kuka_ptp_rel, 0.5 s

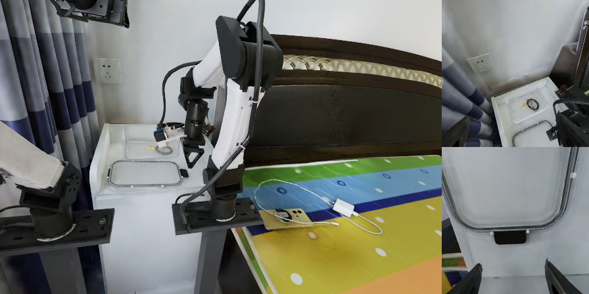R joints 10 83 47 -54 -4 -79, 215 -129 57, 0 8 -100, 100 -2 0, 66. L joints -21 55 86 -57 -1 0, 248 90 422, 85 -31 -43, -34 -94 0, 92. Camera -413 -2 431, 84 -31 -44, -28 -95 14

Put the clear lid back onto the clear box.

R: PTP_REL {A1 0.14, A2 2.27, A3 -3.12, A4 5.36, A5 0.01, A6 0.56}
R: GRIP(66.6)
